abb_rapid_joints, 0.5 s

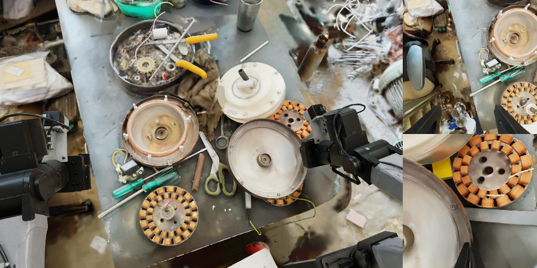R joints 4 75 41 -27 -6 9, 300 -266 81, 46 14 -88, -2 -98 -17, 3. L joints -4 87 92 -69 3 9, 352 284 257, 43 -6 -90, -22 -98 -4, 66. Camera 77 84 924, 37 -11 -92, -28 -96 0
T_ROB_R: MoveAbsJ [4.3,75.2,40.8,-26.9,-5.6,9.3], vmax, fine, tool0;
T_ROB_R: g_MoveTo 3.5;
T_ROB_L: MoveAbsJ [-3.7,86.9,92.5,-69.0,2.6,8.7], vmax, fine, tool0;
T_ROB_L: g_MoveTo 65.9;

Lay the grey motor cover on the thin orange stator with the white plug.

T_ROB_R: MoveAbsJ [-13.6,65.9,34.9,-36.1,-12.8,-8.4], vmax, fine, tool0;
T_ROB_R: g_MoveTo 0.0;
T_ROB_L: MoveAbsJ [-9.1,98.2,95.3,-61.0,1.7,8.6], vmax, fine, tool0;
T_ROB_L: g_MoveTo 55.7;
